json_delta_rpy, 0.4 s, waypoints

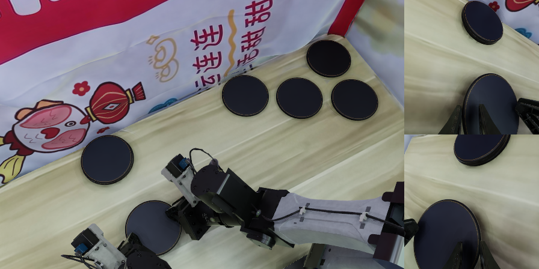R 232 -28 42, 47 56 -68, 37 -83 -43, 22. L 214 75 53, 72 -20 -66, 15 -89 44, 22. Camera 54 5 817, 35 -19 -92, -47 -88 0

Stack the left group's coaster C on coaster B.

{"right": {"position": {"x": 2.8, "y": 16.8, "z": 21.2}, "rotation": {"roll": 4.3, "pitch": -1.4, "yaw": 3.6}, "grip": 0.23}, "left": {"position": {"x": -0.7, "y": -23.4, "z": 17.0}, "rotation": {"roll": -3.9, "pitch": -0.3, "yaw": -3.9}}}
